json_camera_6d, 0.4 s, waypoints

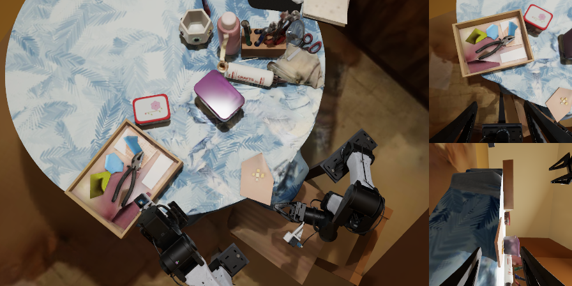R 218 224 1354, -96 -24 14, -8 -25 -97, 59. L -154 206 1109, -31 -20 93, 76 -64 12, 73. Camera 1387, -1 -18 -98
{"right": {"position": [0.218, 0.224, 1.354], "rotation": [-0.264, 0.940, -0.218, -0.079, -0.246, -0.966], "gripper": 0.059}, "left": {"position": [-0.154, 0.206, 1.109], "rotation": [-0.566, -0.746, -0.351, 0.762, -0.636, 0.121], "gripper": 0.073}}

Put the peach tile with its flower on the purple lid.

{"right": {"position": [0.200, 0.204, 1.358], "rotation": [-0.326, 0.921, -0.213, -0.075, -0.249, -0.966], "gripper": 0.059}, "left": {"position": [-0.153, 0.205, 1.106], "rotation": [-0.556, -0.746, -0.368, 0.767, -0.630, 0.119], "gripper": 0.073}}
